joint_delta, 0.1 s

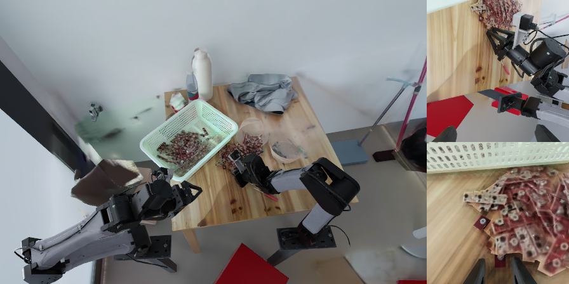R joints 39 93 31 20 0 -1, 290 -70 17, 56 46 -69, 63 -78 -1, 29. L joints -67 36 46 -48 -5 -84, 109 106 216, 39 -67 -62, 15 -62 77, 79. Camera -182 35 976, 55 -1 -84, -5 -100 -2

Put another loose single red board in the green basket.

R498510500500497500501 L500500500500500500501
